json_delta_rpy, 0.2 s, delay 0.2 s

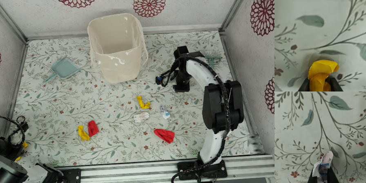R 367 -251 42, 0 3 -100, 99 -11 0, 11. L 122 481 14, 4 4 -100, -44 -89 -5, 30. Camera -38 -37 888, 43 -2 -90, -6 -100 -1

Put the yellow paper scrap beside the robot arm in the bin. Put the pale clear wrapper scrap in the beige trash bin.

{"right": {"position": {"x": 24.3, "y": 23.6, "z": 40.9}, "rotation": {"roll": 4.0, "pitch": -4.7, "yaw": -6.4}, "grip": 0.00}, "left": {"position": {"x": 2.1, "y": -0.2, "z": 49.8}, "rotation": {"roll": -1.3, "pitch": -4.0, "yaw": -0.1}, "grip": 0.00}}
